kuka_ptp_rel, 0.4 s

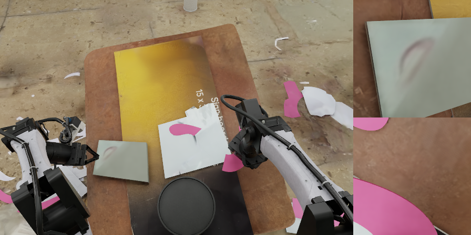R joints 7 100 80 -57 6 55, 369 -157 288, 23 -6 -97, -73 -67 -12, 46. L joints 31 133 114 -79 38 47, 415 327 257, 23 -57 -79, -28 -82 50, 53. Camera 21 76 1038, 56 -4 -83, -8 -100 0

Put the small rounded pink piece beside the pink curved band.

R: PTP_REL {A1 8.16, A2 17.11, A3 24.65, A4 -10.19, A5 0.83, A6 19.01}
R: GRIP(42.4)
L: GRIP(53.2)
